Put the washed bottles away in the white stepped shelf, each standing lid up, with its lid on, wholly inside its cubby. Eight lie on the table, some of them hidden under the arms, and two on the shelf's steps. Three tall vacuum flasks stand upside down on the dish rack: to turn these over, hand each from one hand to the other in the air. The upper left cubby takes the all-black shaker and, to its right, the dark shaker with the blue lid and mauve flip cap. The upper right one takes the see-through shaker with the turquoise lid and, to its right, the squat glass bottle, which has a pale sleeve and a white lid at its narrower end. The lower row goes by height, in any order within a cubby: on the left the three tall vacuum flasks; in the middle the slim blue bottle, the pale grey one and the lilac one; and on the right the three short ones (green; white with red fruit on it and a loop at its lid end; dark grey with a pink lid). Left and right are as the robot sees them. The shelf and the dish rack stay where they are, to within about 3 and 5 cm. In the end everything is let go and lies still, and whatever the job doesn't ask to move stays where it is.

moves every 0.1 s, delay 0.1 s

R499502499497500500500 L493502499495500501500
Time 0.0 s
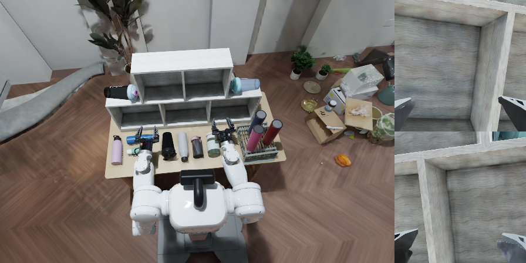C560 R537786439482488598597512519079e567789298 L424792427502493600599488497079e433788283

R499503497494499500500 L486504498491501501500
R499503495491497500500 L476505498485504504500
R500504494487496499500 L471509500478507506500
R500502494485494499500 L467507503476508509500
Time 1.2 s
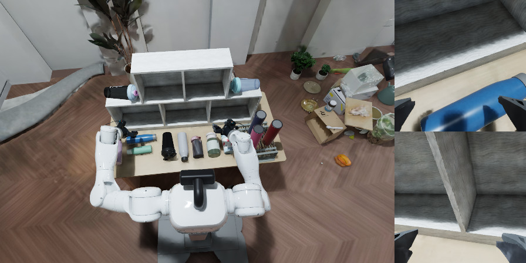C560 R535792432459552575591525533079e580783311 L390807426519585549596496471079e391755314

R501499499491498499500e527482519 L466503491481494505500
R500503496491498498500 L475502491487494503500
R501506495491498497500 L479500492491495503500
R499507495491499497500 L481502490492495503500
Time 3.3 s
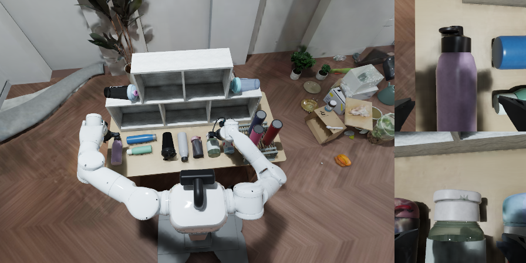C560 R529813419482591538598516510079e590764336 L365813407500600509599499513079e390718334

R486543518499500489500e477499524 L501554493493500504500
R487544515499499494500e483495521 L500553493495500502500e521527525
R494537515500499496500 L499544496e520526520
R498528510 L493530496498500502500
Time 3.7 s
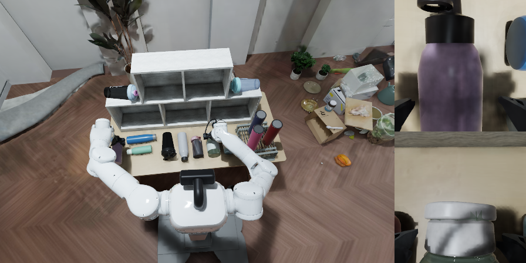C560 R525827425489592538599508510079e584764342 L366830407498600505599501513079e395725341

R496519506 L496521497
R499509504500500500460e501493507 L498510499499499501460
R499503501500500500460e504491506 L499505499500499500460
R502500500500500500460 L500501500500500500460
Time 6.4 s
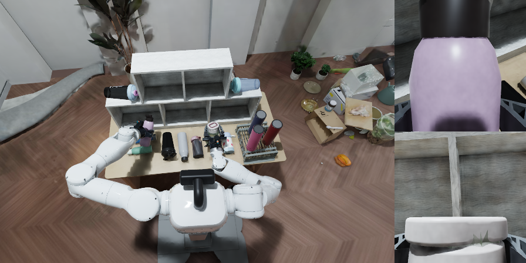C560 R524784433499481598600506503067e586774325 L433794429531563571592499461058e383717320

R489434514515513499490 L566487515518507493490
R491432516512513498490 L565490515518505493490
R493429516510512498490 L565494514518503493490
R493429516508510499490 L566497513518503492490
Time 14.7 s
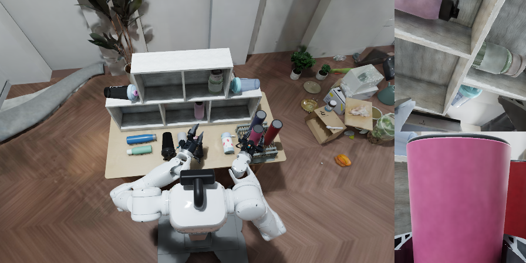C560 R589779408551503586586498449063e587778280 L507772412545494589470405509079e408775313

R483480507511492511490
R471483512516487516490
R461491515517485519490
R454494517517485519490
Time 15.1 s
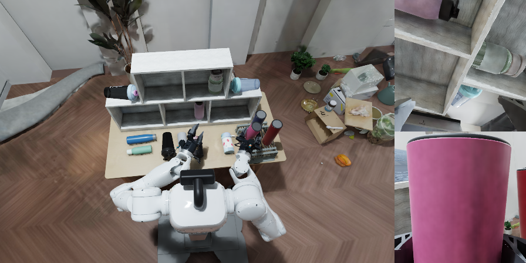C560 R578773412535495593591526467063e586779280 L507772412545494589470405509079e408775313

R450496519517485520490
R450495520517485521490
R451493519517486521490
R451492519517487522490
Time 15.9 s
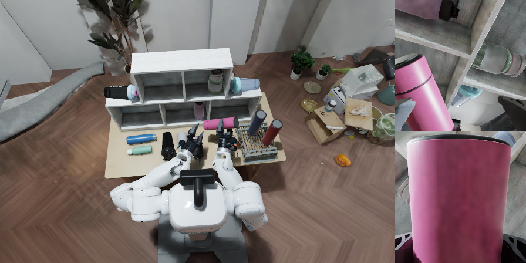C560 R534767426508464593552581527063e567789294 L507772412545494589470405509079e408775313

R467487510510492516490e469507517
R476490508507495512490e473505511
R490494504503498507490
R497496501
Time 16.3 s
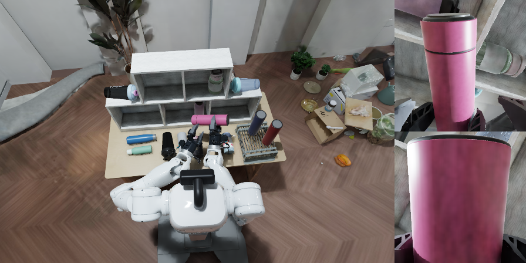C560 R526764428508459591538585536063e559790298 L507772412545494589470405509079e408775313

R499497500
R499497500
R499497500
R499497500
R500498500
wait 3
L503499507498500500500
L507499515496500501500
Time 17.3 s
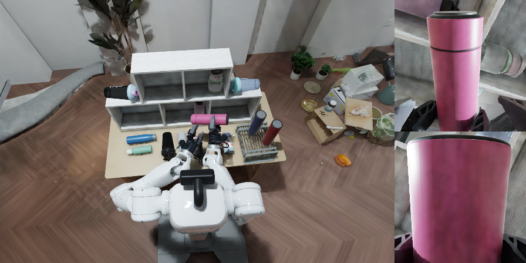C560 R526764428508458591538585536063e559790299 L508772414546496589470405511079e410775316

L513496528497500501500
L517495536498500501500
L516496534
L513496529
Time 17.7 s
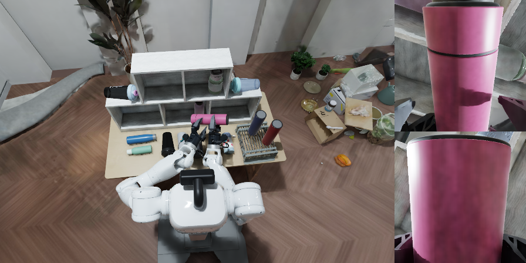C560 R526764428508458591538585536063e559790299 L514771426546499589471405514079e416776323

L509499521
L506498515
Re494501497 L503499508500500500460
Re494501497 L501499504500500500460e504503499
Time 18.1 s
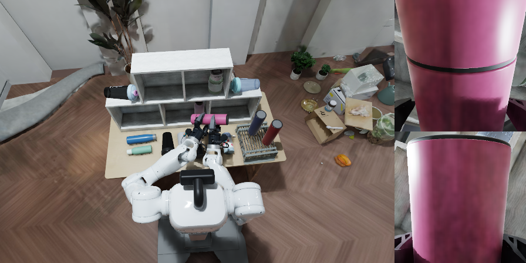C560 R526764428508458591537585536063e558790299 L516771431546499589471405514064e420776327

L500501501499500500460e503503497
R498500499 L499502500499500500460
R498500499500500500516 L499502500499500501460
R498500499500500500516 L499502500500500501460
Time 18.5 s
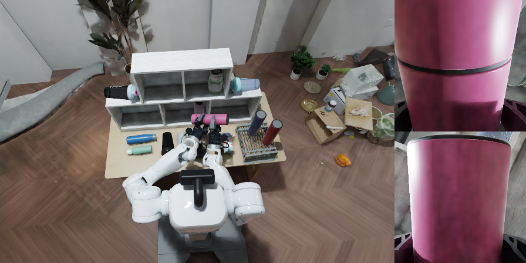C560 R526764428508459591537586536065e557791298 L516771431546499589471405514063e421777327

R498503492500500500514
R499509486
R497516473 L491500502502500504490
R496520464498500498500 L482501503504500508490
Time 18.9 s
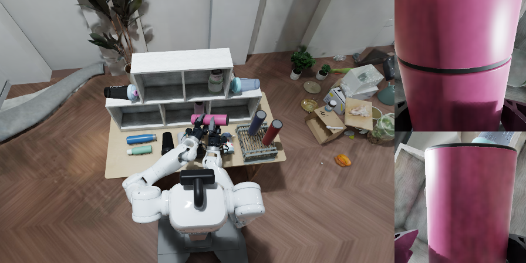C560 R526765422508457590537585537079e558790292 L515772431547500589474405514063e418775327

R506522468492502490500 L466504505507500516490
R518522477487505483500e516491465 L456504505510501522490
R532517492487505480500e523491476 L448504507511501525490
R542514503487504479500 L446504505512501527490
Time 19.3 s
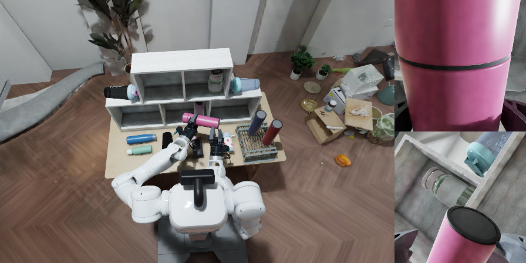C560 R531773413504468595556579524079e566787282 L498775433546505588503400504063e406767324

R547508509488504478500 L444504505512501528490e466473485
R547506510487505478500 L445505505512501528490e471476483
R547506509487506478500 L444505506512500527490
R547504508487507479500 L444506506512500527490
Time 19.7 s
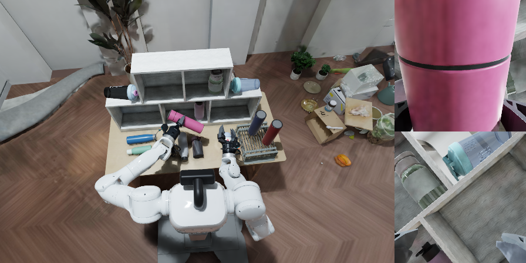C560 R549776418502485599580559508079e578783281 L475778434545510589543411488063e393755318

R547505506486509480500 L444506507512500527490
R545503503486510480500 L444507507511500528490
R542502499485512482500 L443507508511501528490
R539501496485514484500 L443507509511501528490
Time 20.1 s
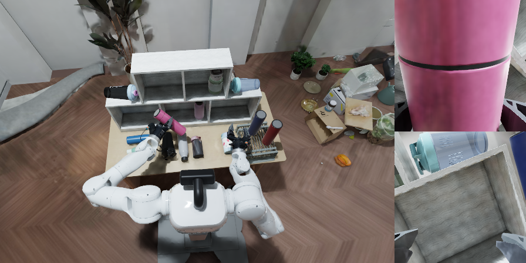C560 R566779420514504599593533485079e586779283 L452781435541513590575439475063e386746313

R533499492487516486500 L443509510511501528490
R530498489488518488500e489509511 L445510510510502528490e495493492
R521499488489517492500e483513512 L446512513509502527490e498498496
R516498487491517494500 L448512514508502525490
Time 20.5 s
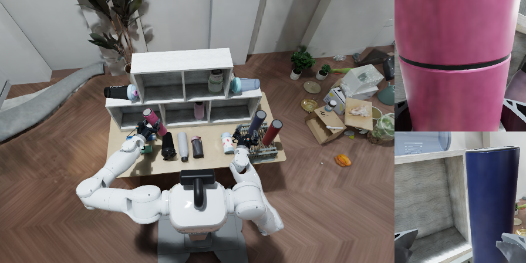C560 R580779415542518589589508456079e584781287 L427787439538519591592483465063e383741310

R510499489494513496500 L461510512505502519490
R505499492496509498500 L473506511503501513490
R504500495497505499500 L488502507502501507490
L496499503
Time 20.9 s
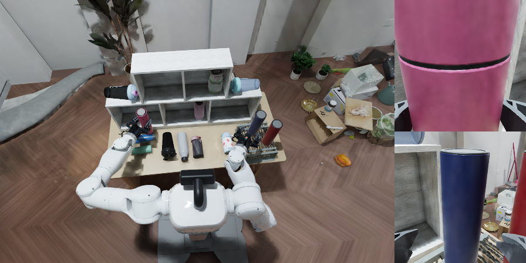C560 R582778413552521583584502447079e580784290 L417790442536522591593500463063e383741311

R502502499 L501498501
R502502499 L501498500
R502502499 L501498500
R501502500
R501501500
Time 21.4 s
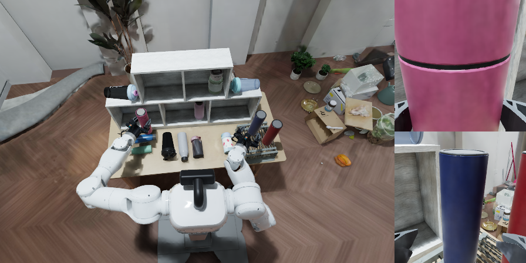C560 R582779412552521582584502446079e579784290 L418790442536522591593500463063e384741311

hold
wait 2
R506502508501501500500 L505500512
R512504516 L510501523
R522507530501502499500 L518501540
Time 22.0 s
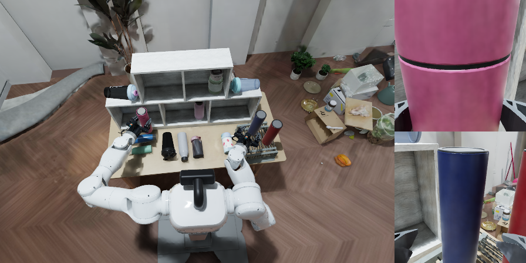C560 R585780417553521582584503445079e580784295 L421790448537522590593501462063e388745318

R530508541 L521501553
R529506539 L519502548
R526503532502501500500 L513504537
R518502523 L505510521
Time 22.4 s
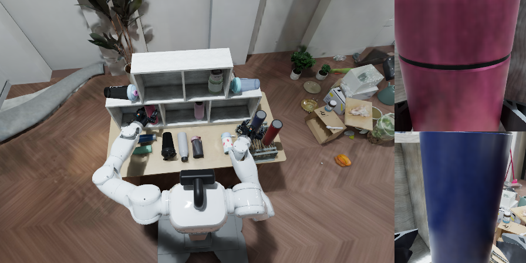C560 R593783431554520582583503445079e580784303 L427791465537521591593500462063e395750329

R514502515 L502512510
R507500508500500499460 L499509503500499500517
R503499503500500499460 L500504501500500500517
R501499501500500500460 L500503500499500500514
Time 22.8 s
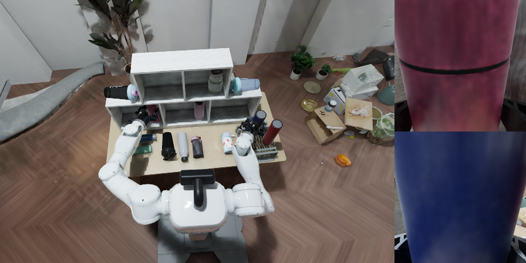C560 R597784435554519582583503444063e581783307 L427794467536521591593501463077e399752333

R500499501500500500460 L500503499
R499493501501499501460 L497500491
R498487500502498503460 L493497482
R489484501505496508490 L487493467498499496500
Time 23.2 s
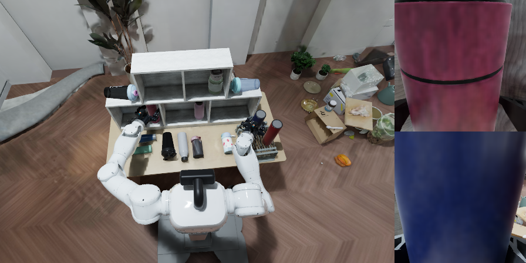C560 R596782435553521583584505445063e581783306 L426792464536521591593501463078e395751328

R480485502507493513490 L485489455497498493500e470490456
R465489502509491516490 L500490455495493485500e476493457
R458491502511491517490 L519492460492489476500
R451496503510491517490 L538496463492489473500
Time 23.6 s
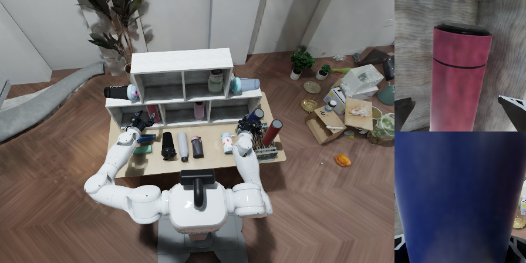C560 R583778436538521590585530458063e577785304 L425787448530519594594477474078e388748315

R451498502509491517490 L542496467493488473500
R448499503509490517490 L549497468492489473500
R450499503509491517490 L550496470492489473500
R449499503508490518490e475507494 L552495472492490472500
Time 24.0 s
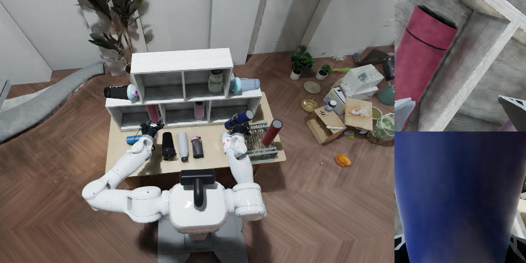C560 R562778436520517596579555474063e570788301 L442784437518517597580441496078e388752310

R449499503508490518490 L552496473491491472500
R451499503508491518490 L551495475491491472500e523535499
R450501503506490517490 L551494476491492472500e529539499
R450500503506489518490 L550494477491493470500
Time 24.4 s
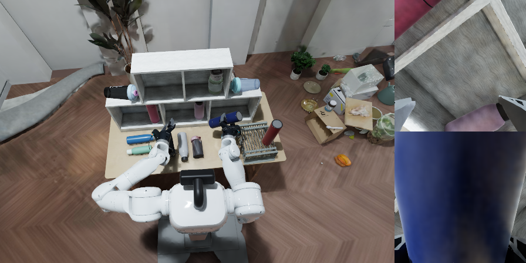C560 R539778437500509600562578493063e560790299 L465781427511522597544411515078e398765311

R451499504506489519490 L549493479491493470500
R452500504504489518490 L549493481490495471500
R452499505504488518490 L550492483490497470500
R457498505503489517490 L546492487491499471500e547533489
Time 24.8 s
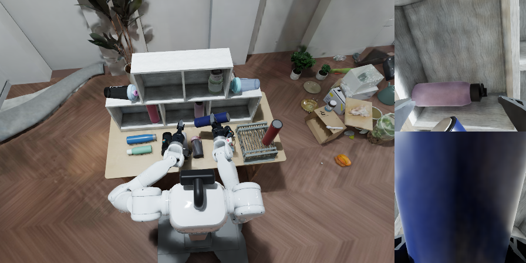C560 R519778438481502598539592506063e554791299 L485778420515528595501404529078e413778311

R462499504502490515490 L544493489491500473500e551531483
R472498503502492511490 L530496493493500479500
R480498503501495508490 L522497496495501485500
R490497502501498504490 L510500498497501493500
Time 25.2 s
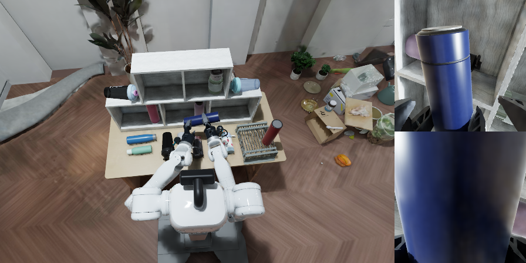C560 R509778439472497596524597510063e550791301 L497775418524530592476410536078e426786308

R495497500 L503501499e509504494
R499497500 Le506503494
R499498500 L501502499
R499498500 L501501499
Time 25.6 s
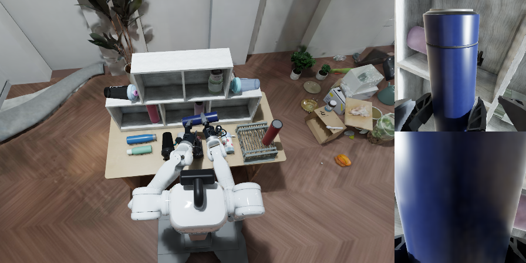C560 R508778439472497596524597510063e549791302 L497775418524530592475410536078e429787307

R499497500
R500498500
R500498500
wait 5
L503503508
L505506515
L508510527499500500500
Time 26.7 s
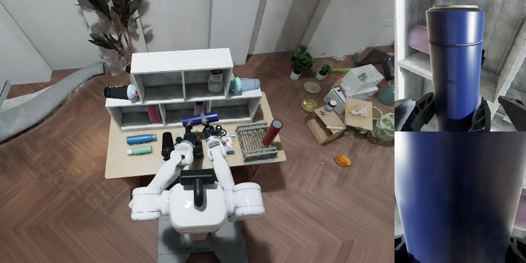C560 R508778439472497596523597510063e549791302 L498777421525531592475410537078e431787309

L510513536498500501500
L508511535e523500518
L507509529e520500513
L504507521
